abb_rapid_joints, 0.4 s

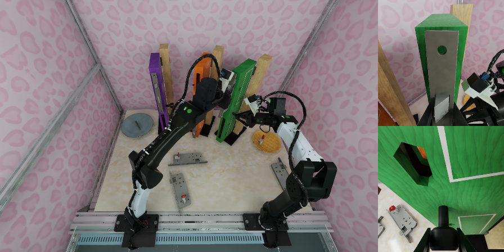R joints -3 95 85 -32 -48 -19, 441 -206 274, 54 71 -45, 70 -68 -23, 30. L joints -45 118 137 -27 -1 0, 432 -115 451, 71 -68 -16, -69 -72 0, 20. Camera -111 59 883, 63 0 -78, -1 -100 0
T_ROB_R: MoveAbsJ [-3.4,94.6,84.6,-31.7,-48.0,-19.4], vmax, fine, tool0;
T_ROB_R: g_MoveTo 29.8;
T_ROB_L: MoveAbsJ [-44.6,117.6,136.5,-26.9,-0.8,0.2], vmax, fine, tool0;
T_ROB_L: g_MoveTo 19.9;

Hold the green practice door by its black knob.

T_ROB_R: g_MoveTo 0.0;
T_ROB_L: MoveAbsJ [-44.5,114.6,127.1,-15.0,-0.8,0.4], vmax, fine, tool0;
T_ROB_L: g_MoveTo 0.0;
